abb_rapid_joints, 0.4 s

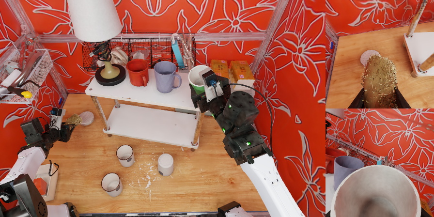R joints 20 60 74 -11 1 -20, 332 -184 473, 94 32 6, 28 -89 35, 74. L joints 25 77 46 -5 31 23, 381 386 166, 85 -18 -50, -23 -97 -3, 39. Camera -126 -55 882, 64 0 -76, -1 -100 -1
T_ROB_R: MoveAbsJ [20.1,60.3,74.3,-10.8,1.4,-20.3], vmax, fine, tool0;
T_ROB_R: g_MoveTo 73.9;
T_ROB_L: MoveAbsJ [24.6,76.6,46.4,-5.1,31.2,23.1], vmax, fine, tool0;
T_ROB_L: g_MoveTo 38.7;

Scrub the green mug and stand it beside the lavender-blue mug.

T_ROB_R: MoveAbsJ [13.1,67.1,79.1,-16.1,-10.3,-13.1], vmax, fine, tool0;
T_ROB_R: g_MoveTo 63.3;
T_ROB_L: MoveAbsJ [23.9,90.1,44.8,22.2,39.5,17.3], vmax, fine, tool0;
T_ROB_L: g_MoveTo 28.7;
